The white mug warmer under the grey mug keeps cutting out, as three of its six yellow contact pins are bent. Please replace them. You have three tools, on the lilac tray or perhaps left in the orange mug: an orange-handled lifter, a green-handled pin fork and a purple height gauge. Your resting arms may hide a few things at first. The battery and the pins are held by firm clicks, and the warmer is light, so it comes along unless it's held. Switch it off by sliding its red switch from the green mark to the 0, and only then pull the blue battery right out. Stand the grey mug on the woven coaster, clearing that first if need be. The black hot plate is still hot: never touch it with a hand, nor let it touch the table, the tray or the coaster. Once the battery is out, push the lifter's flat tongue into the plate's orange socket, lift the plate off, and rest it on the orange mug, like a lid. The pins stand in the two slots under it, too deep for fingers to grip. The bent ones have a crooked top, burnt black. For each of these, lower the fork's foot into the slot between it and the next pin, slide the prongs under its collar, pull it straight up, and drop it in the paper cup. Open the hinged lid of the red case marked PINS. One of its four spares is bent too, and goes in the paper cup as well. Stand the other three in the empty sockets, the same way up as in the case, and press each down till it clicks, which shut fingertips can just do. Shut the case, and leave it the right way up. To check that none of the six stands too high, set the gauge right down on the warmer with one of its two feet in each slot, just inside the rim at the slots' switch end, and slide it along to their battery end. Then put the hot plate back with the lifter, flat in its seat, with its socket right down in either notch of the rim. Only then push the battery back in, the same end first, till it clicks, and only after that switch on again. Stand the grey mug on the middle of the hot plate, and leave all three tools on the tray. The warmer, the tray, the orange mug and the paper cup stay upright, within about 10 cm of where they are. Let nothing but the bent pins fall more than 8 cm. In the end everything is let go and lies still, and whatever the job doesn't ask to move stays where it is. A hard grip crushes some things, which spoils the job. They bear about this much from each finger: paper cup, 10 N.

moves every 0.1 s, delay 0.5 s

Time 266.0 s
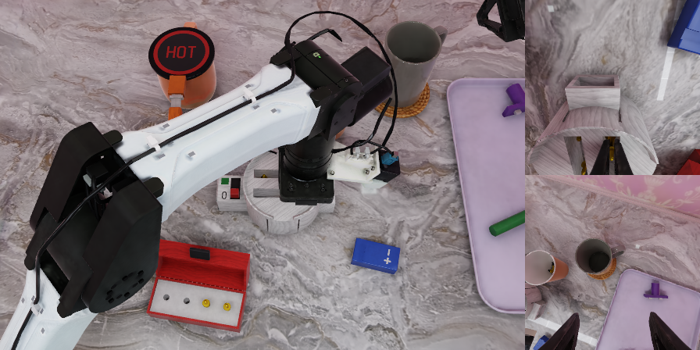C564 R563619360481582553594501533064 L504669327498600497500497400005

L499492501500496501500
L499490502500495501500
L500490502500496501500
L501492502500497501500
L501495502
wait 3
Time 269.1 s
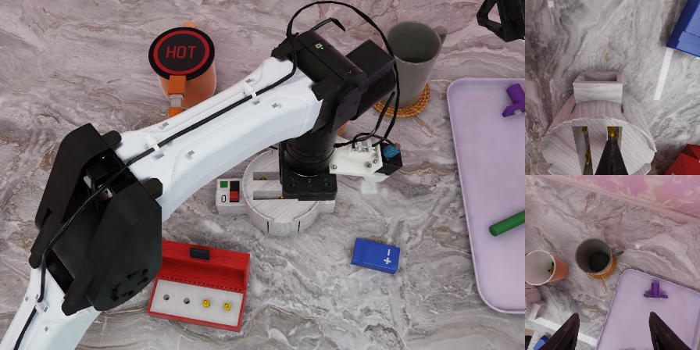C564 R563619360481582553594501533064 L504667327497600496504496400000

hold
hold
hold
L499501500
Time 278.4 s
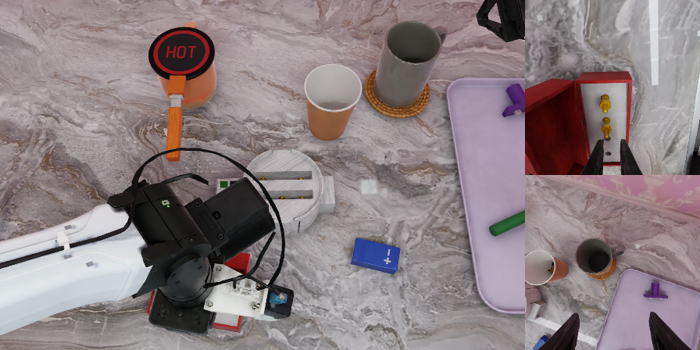C564 R563619360481582553594501533064 L471670289499600497482497402015

L498504503501498503500
L498504503501498503500
L499503503501498502500
L500501502
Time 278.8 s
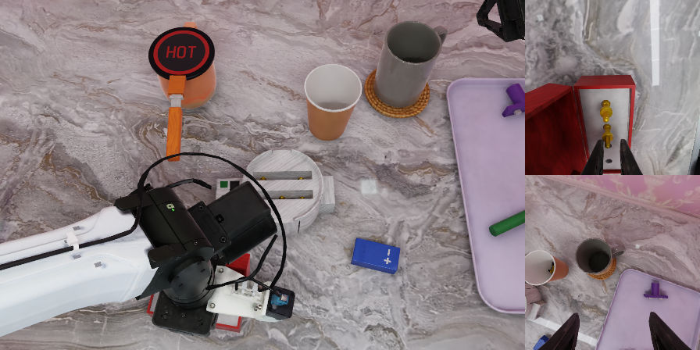C564 R563619360481582553594501533064 L471672289499600498482497402015

L500500502
hold
hold
L502499501
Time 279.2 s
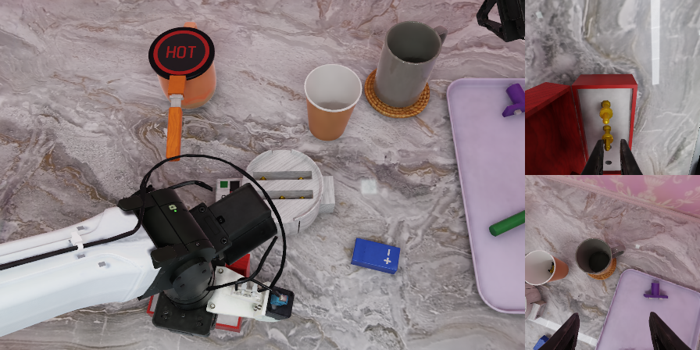C564 R563619360481582553594501533064 L471672289497600498483497402015

L503498502
L503498502
L504497502
L503497502
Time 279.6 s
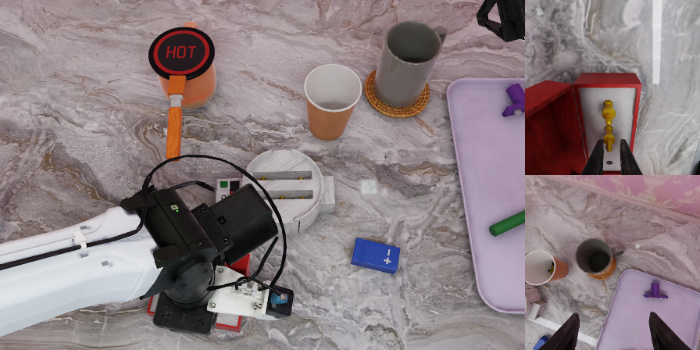C564 R563619360481582553594501533064 L471673290497600498484498401015

L503497502
L503497502
L503497502
L502498501
hold
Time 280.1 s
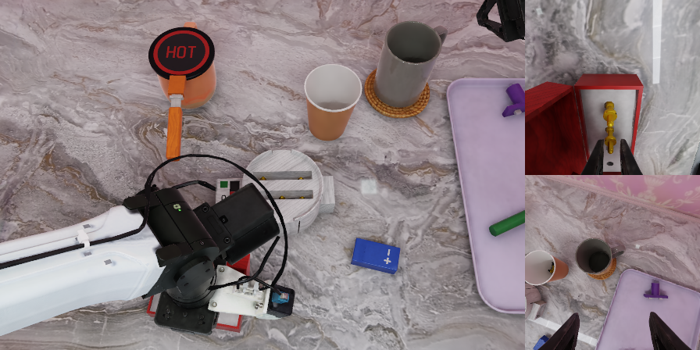C564 R563619360481582553594501533064 L471673290496600498484498401015

hold
hold
L500500500500500500484
L500500500500500500484
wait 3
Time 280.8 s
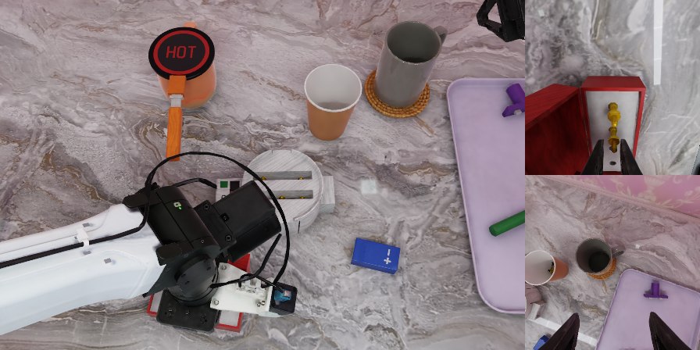C564 R563619360481582553594501533064 L472672291497600499484499401015

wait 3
L500491500
L500482500
L500466500
L499454499
L499445500
L496442499
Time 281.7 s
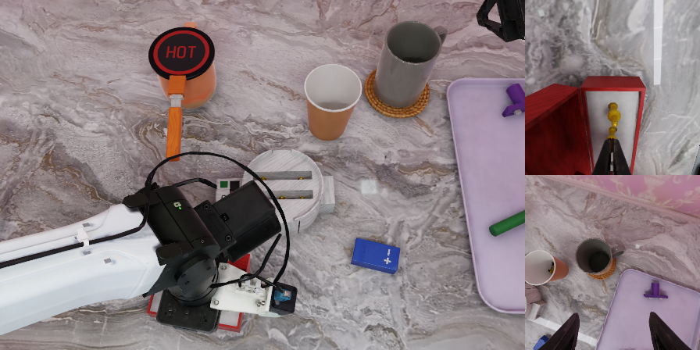C564 R563619360481582553594501533064 L472672291497600499484499401003

L499456508498498502498
L503471518497497504498
L506485525496496504498
L508497531495495505498
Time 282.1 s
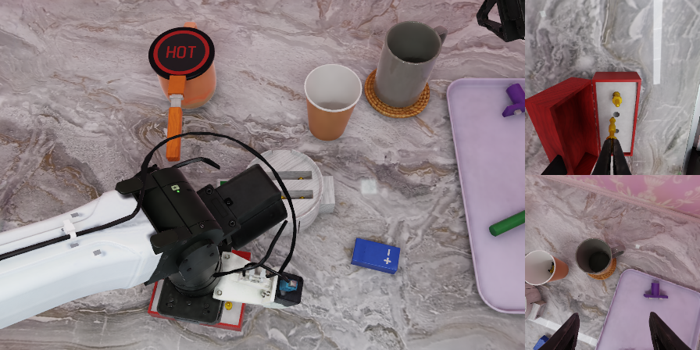C564 R563619360481582553594501533064 L474663292498600500484500401003

L510500532496496504498
L514499534497496502498
L508499523498498501498
L508503523498498501498
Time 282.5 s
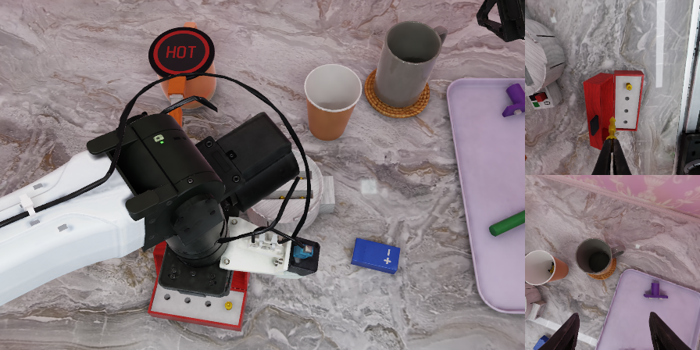C564 R563619360481582553594501533064 L478648297501600502486502401003

L509506525497497502498
L516509534497496501498
L510509525497497501498
L508511522497497501498
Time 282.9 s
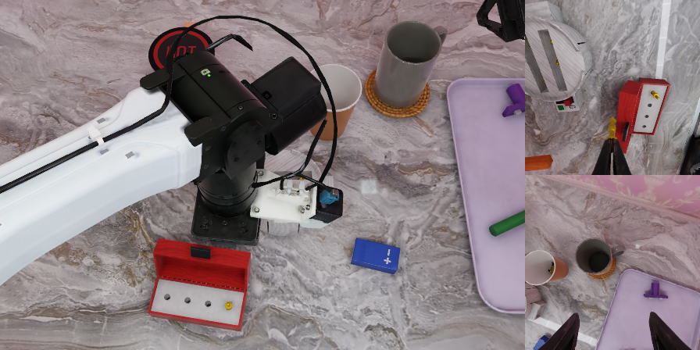C564 R563619360481582553594501533064 L484648309499600500492500400003

L507510520497497501498
L511511524498497501498
L508513522497497501498
L503510514497497502498
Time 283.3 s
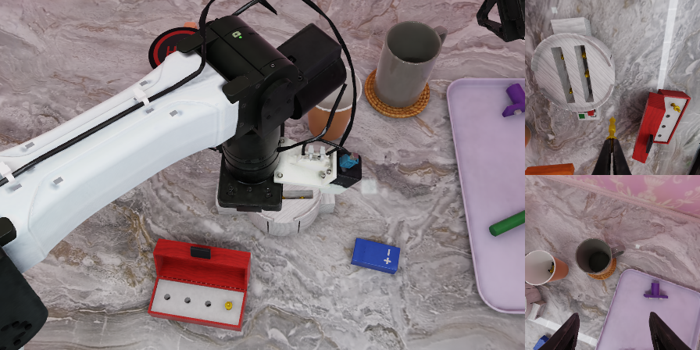C564 R563619360481582553594501533064 L489649318498600500496500400003

L501508511497497501498
L500506509497497501498
L500506509497497501498
L499507508497497501498
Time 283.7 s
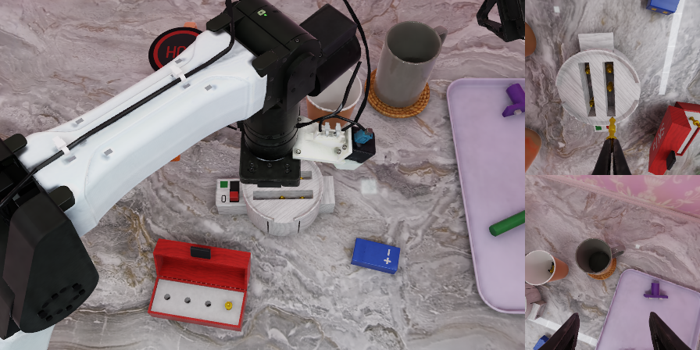C564 R563619360481582553594501533064 L494652326498600500498500400003

L499508506497497501498
L499507506497497501498
L500507507497497501498
L499507506497497501498
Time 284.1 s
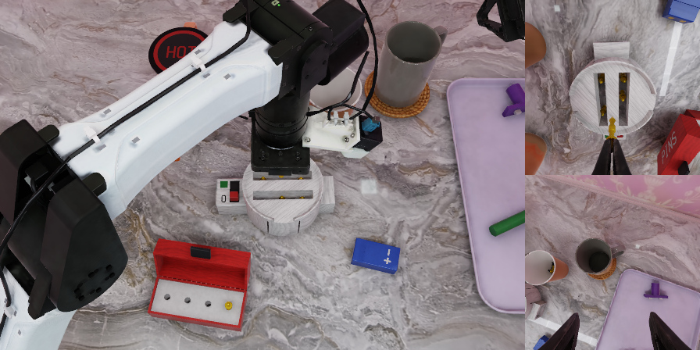C564 R563619360481582553594501533064 L497654331498600500500500400003

L497506503497498501498
L495505500497498501498
L495503500497498501498
L496503500497498501498
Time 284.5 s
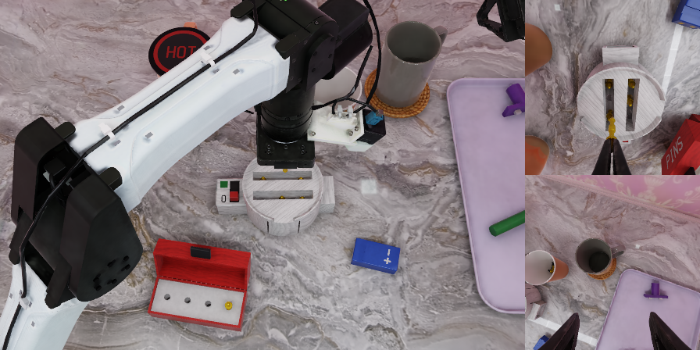C564 R563619360481582553594501533064 L498655333498600499501499400003

L496504500497498501498
L496504500
L497503499
L499502499
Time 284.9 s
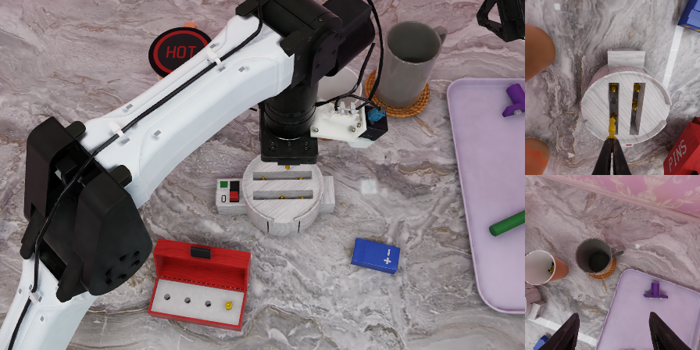C564 R563619360481582553594501533064 L499656334498600499501499400003

hold
hold
hold
hold
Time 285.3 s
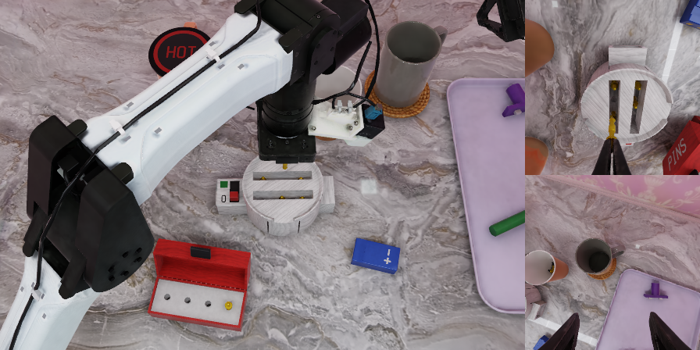C564 R563619360481582553594501533064 L498656335497600497503497400003

hold
L500503500502501501498
L499507499503501502498
L499511499503501502498
L500511500504501501498
L502505503506501500498
L503501504506501499498
L503497504506501498498
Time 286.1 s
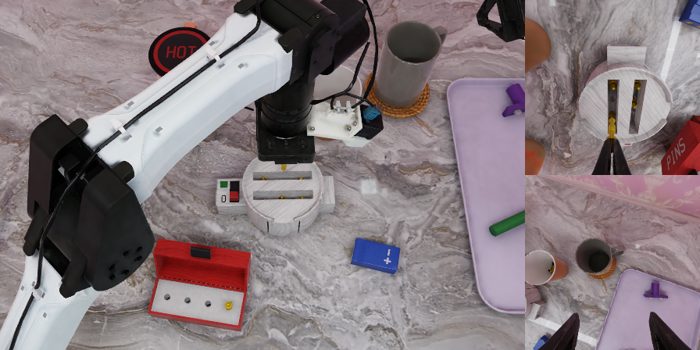C564 R563619360481582553594501533064 L497658334497600496503496400003

L503496503506501498498
L502497502505501498498
L503495503506501498498
L503494503505501498498
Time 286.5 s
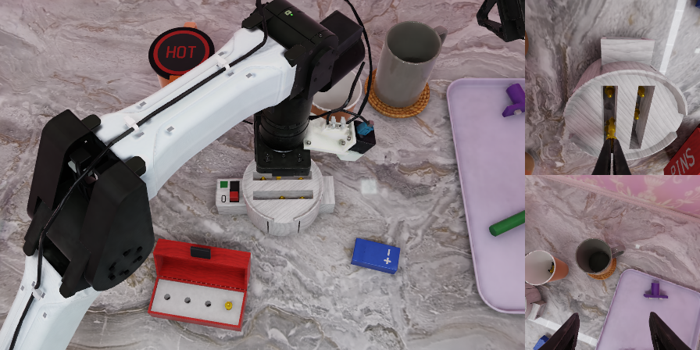C564 R563619360481582553594501533064 L496665333493600494504494400003

L502494502505501499498
L502494502504501499498
L502494502504501499498
L502494502504501499498
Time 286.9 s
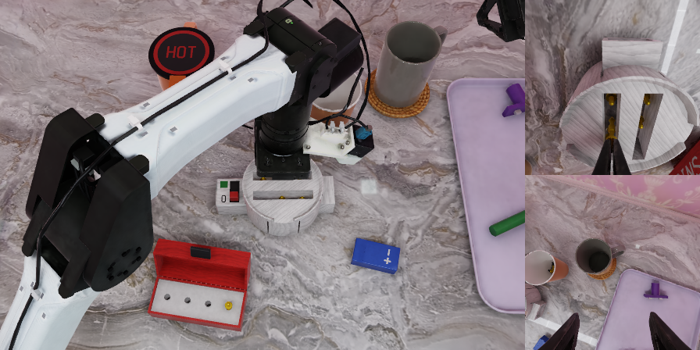C564 R563619360481582553594501533064 L496667334493600495504495400003

L502494502504501499498
L502494502504501499498
L502494502504501499498
L502494502503501499498
L501495502
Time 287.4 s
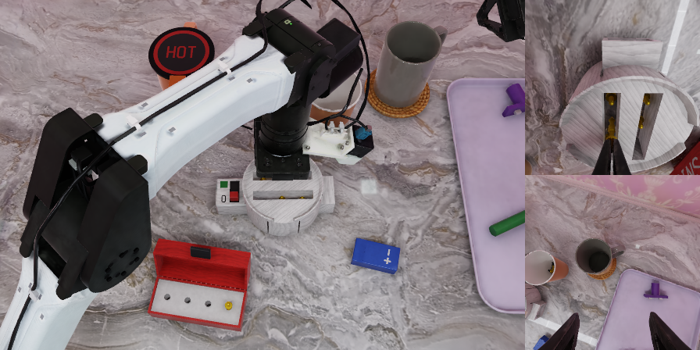C564 R563619360481582553594501533064 L496667334494600495504495400003

L500495500
L499495499
L499495499
L499497499
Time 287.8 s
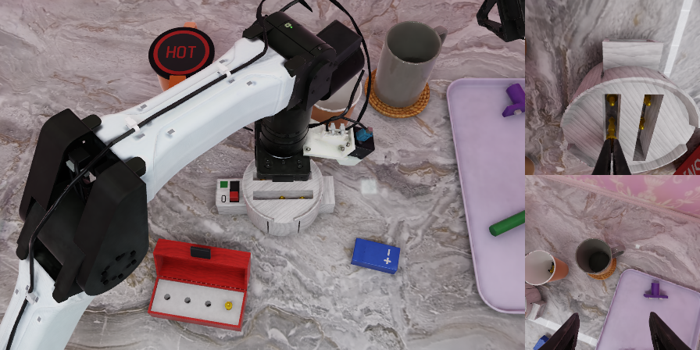C564 R563619360481582553594501533064 L496667334494600498503498400003

hold
hold
hold
hold
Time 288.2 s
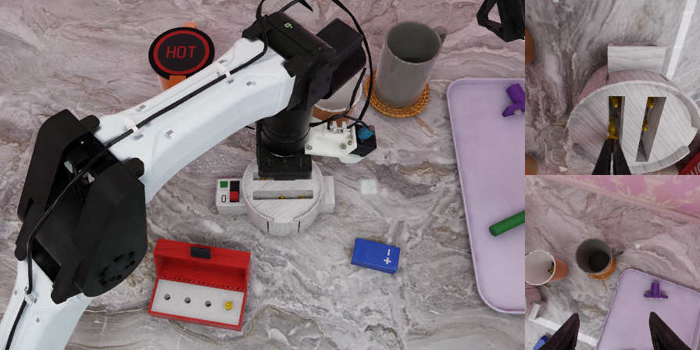C564 R563619360481582553594501533064 L497666335495600499503500400003

L500497499
L501494498
L501494498
L502495499
L502498499
L502498500
L502498500
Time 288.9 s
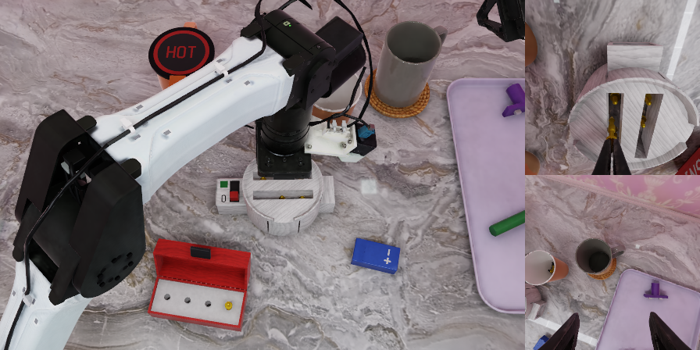C564 R563619360481582553594501533064 L496666334495600499503499400003

L502498500
L502499500
hold
hold
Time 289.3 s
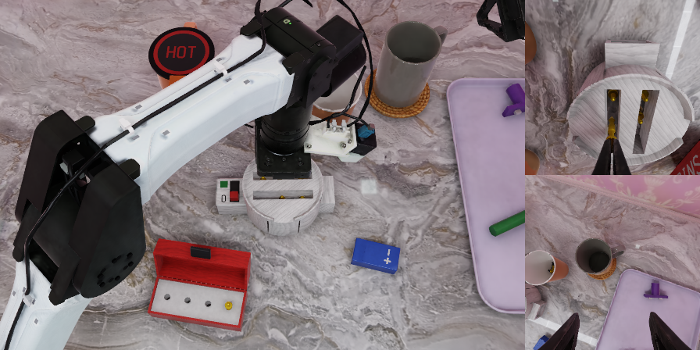C564 R563619360481582553594501533064 L496665334494600499503499400003

hold
hold
hold
L500503500
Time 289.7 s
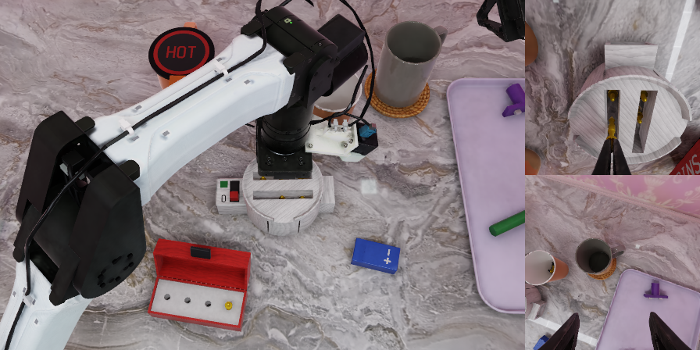C564 R563619360481582553594501533064 L497664334495600499503499400003

L500506501
L500508501
L500511501
L500513500
L500515500
L499515500
L500516500
L499515499
L499512499
L499511499
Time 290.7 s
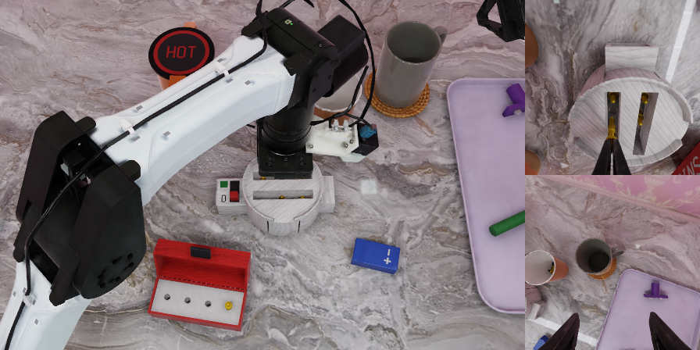C564 R563619360481582553594501533064 L497665334495600499503500400003

L499511499
L498511498
L498509499
L499507499
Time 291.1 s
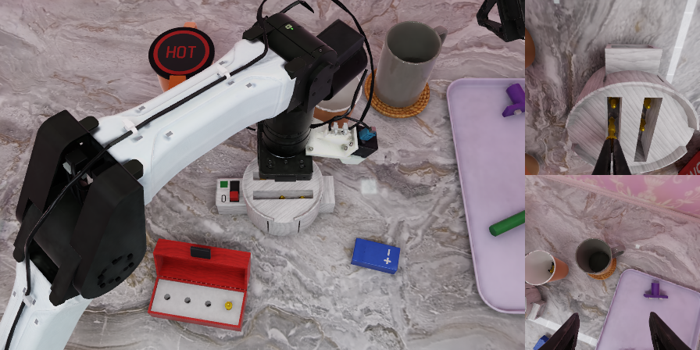C564 R563619360481582553594501533064 L497666334495600500503500400003

L500504500
L500504500
L500504499
L499504499
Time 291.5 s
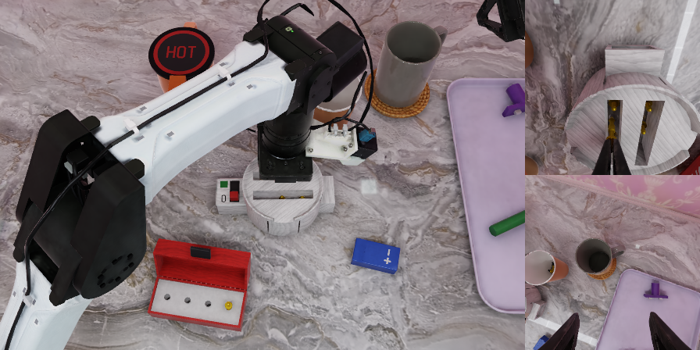C564 R563619360481582553594501533064 L497668334495600500503500400003

L499503499
L499503499
L499503499
L500503500
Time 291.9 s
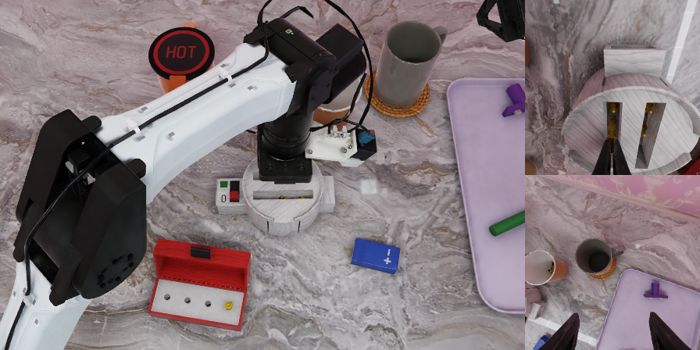C564 R563619360481582553594501533064 L497668334495600500503500400003

L500503500
L500502500
hold
hold
hold
L500499501500500500514
L500499501500500500507
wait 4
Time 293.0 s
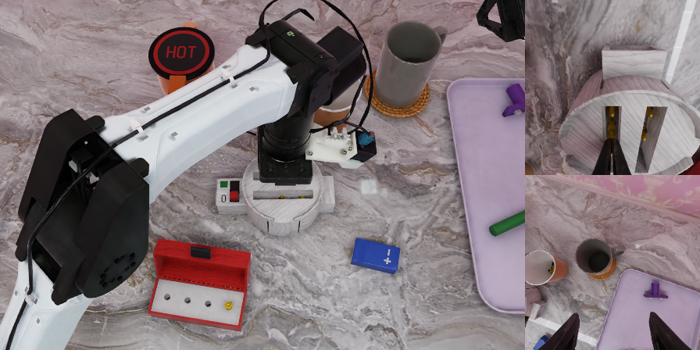C564 R563619360481582553594501533064 L497669334495600499503499400004

hold
hold
L500496500499500498500
L499492500498500496500
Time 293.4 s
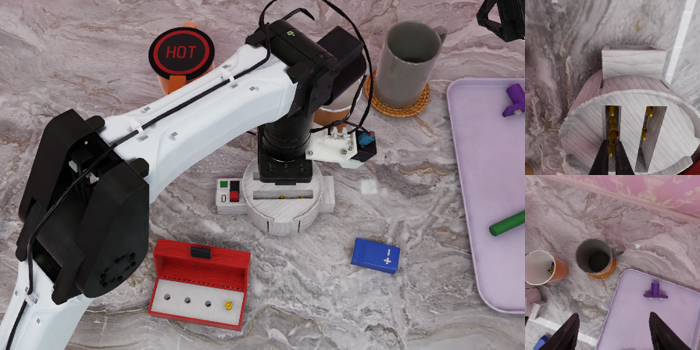C564 R563619360481582553594501533064 L497669334495600499503499400007

L500492500498501496500
L501492499498501497500
L501492499499501497500
L500493499
L498495498
L498495498
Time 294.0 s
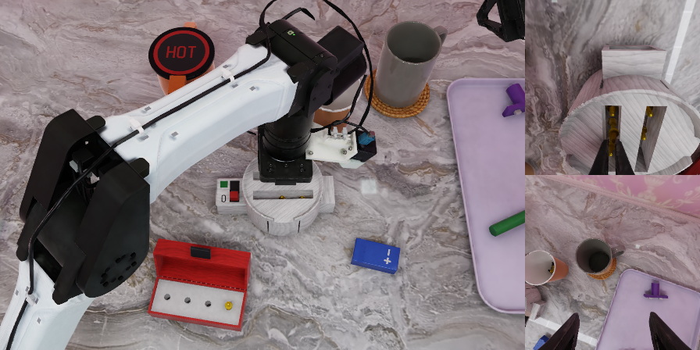C564 R563619360481582553594501533064 L497669334495600498503499400007

L498495499
L497495499
L497495499
L498496499
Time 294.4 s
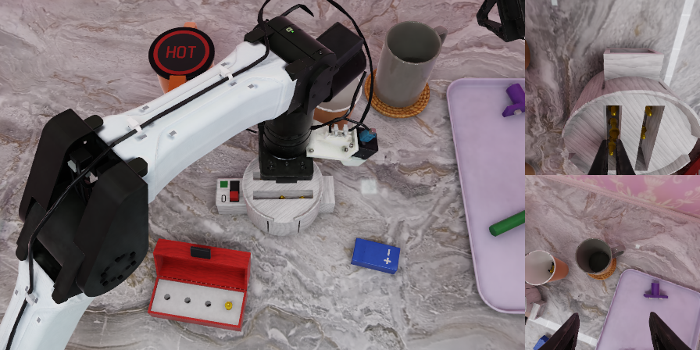C564 R563619360481582553594501533064 L498668334496600498502498400008

L499495499
L499495499
L500495500
L500496500
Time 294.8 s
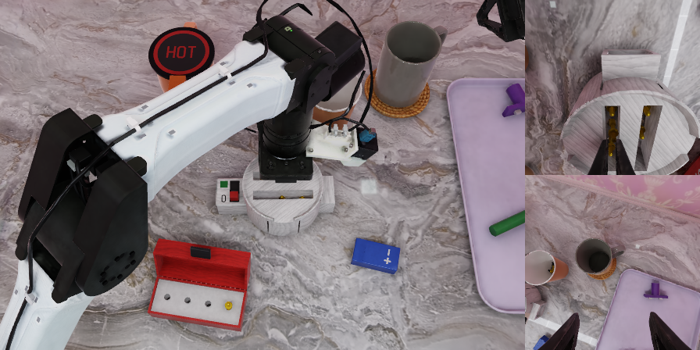C564 R563619360481582553594501533064 L498668334497600497502497400008

L501498501
hold
hold
hold
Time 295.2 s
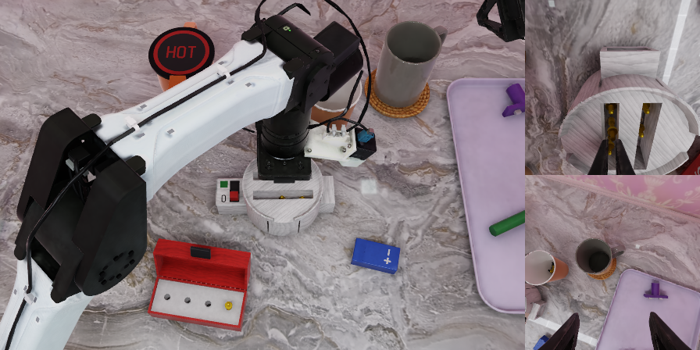C564 R563619360481582553594501533064 L497668334497600497502497400008

L500501500500500500492
L500501500500500500492
hold
hold
hold
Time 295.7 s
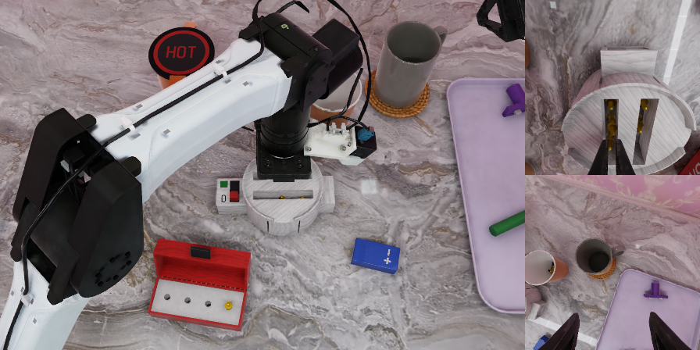C564 R563619360481582553594501533064 L497667334498600497502497400008

L500502500
L500504500
L500504500
L501503500
L502501501
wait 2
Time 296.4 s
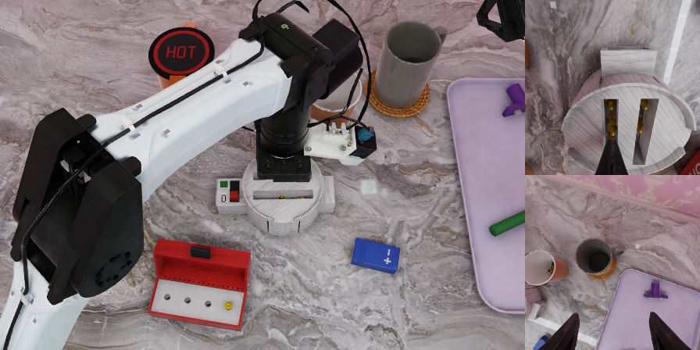C564 R563619360481582553594501533064 L497667334497600497502497400000

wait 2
L501502501
L501504500
L501506500
L500508500
L500506500
L500505500
L500503500
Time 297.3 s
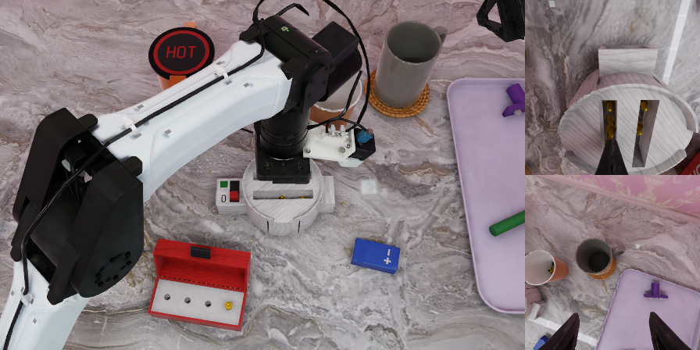C564 R563619360481582553594501533064 L497668333497600497502497400000

L500502500
L499508499499499501500
L497513497497499502500
L496518496496499503500
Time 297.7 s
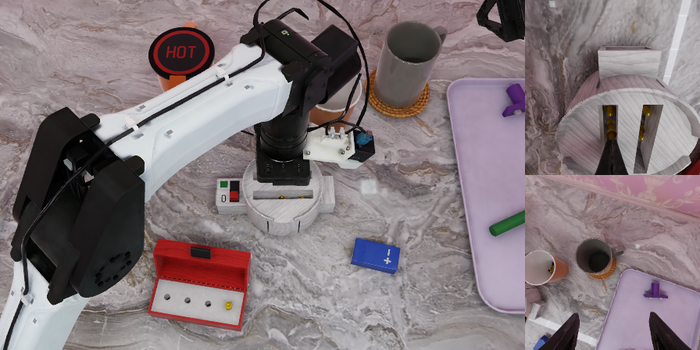C564 R563619360481582553594501533064 L497669333497600497502497400000

L494523495495499504500
L493528493494499505500
L491533492493499507500
L490538491492499508500
L488543490491499509500
L487548488490499510500
L486553487489499511500
L486552487489499511500
L486551486489500511500
L486547486490500510500
L486547486489500510500
L489536489492500508500
L492524492494500505500
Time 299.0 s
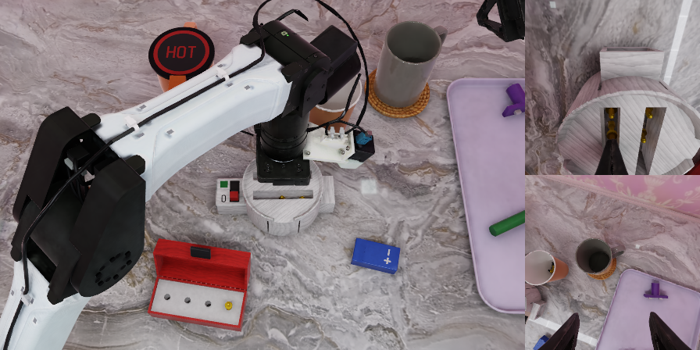C564 R563619360481582553594501533064 L497670334498600497502497400000

L495514496497500503500
L498504499499500501500
L498504499
L498505498
L498505498
L498505499
L498505499
L498505499
L498505499
L498505499
L498505499
L498505499
L498504499
L498504499
L498504499
L499504499
L498494499
L498484500
L498473500
L499464501
L495467487501502499514
L489475471501503500507
L487480466500504500500
L493471468504505496500
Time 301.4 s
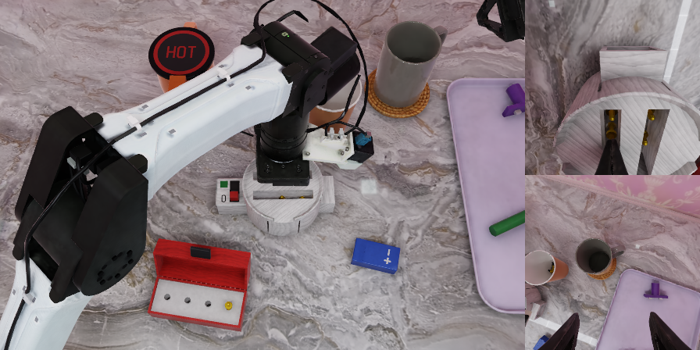C564 R563619360481582553594501533064 L497670334497600496502496400000

L499469469507506494500
L495473463506506494500
L500477475506504494500
L500479477506504494507
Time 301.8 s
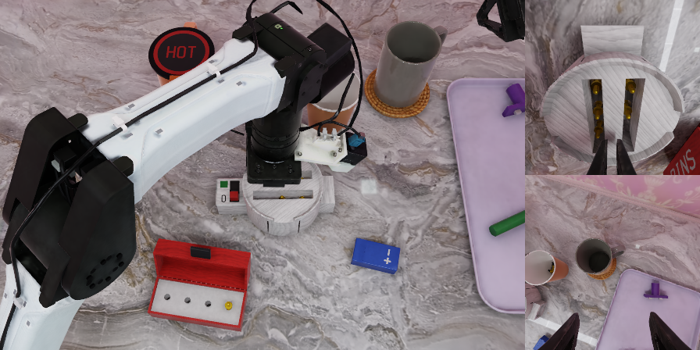C564 R563619360481582553594501533064 L492666329493599492502492400007

L499481474506504494507
L494481465505505495500
L499479473505504495500
L500483475505503494500
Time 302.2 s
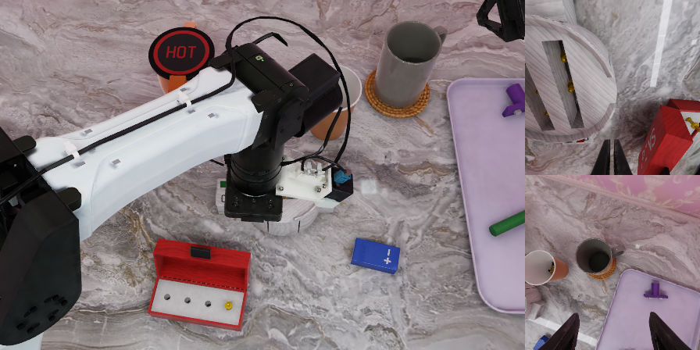C564 R563619360481582553594501533064 L487663316492599492497492400005

L498490476504502495505
L494494472503502496505
L498491476504502495500
L504489485505501494500
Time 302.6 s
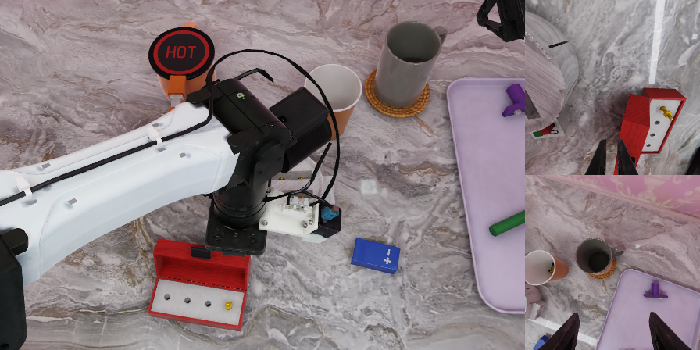C564 R563619360481582553594501533064 L483661306492599493491493401011

L505491489504500494500
L505493492504499495500
L504494491503500495500
L505493492504500495500
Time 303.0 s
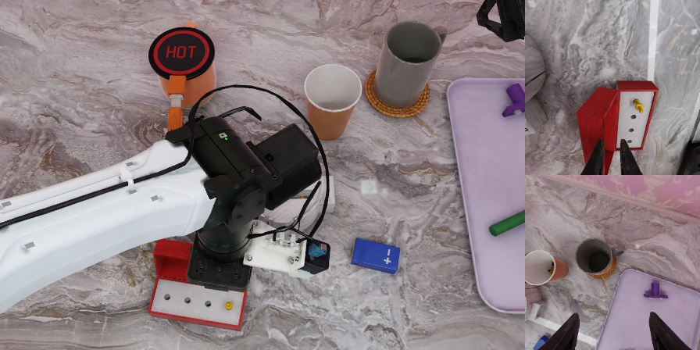C564 R563619360481582553594501533064 L479662297492599494487493401015

L506492493504500495500
L506491494504500495500
L506491495504500495500
L505491495503500495500
